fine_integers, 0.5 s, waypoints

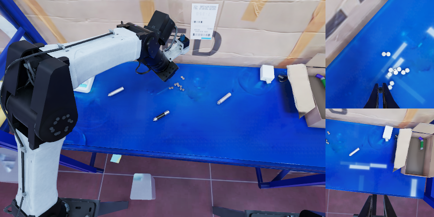R 289 -325 289, 44 3 -90, 8 -100 1, 18. L 464 18 57, 30 -33 -90, -75 -66 -1, 8. Camera 60 4 556, 46 6 -89, 6 -100 -4
28881,-32502,28873,-30481,-1250,-7063,1831,46388,1774,5714,26328,-12042,6215,814

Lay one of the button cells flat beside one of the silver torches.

38661,-18780,20000,-29662,-4812,-6750,1815,39181,17925,10219,29161,-5672,6819,480
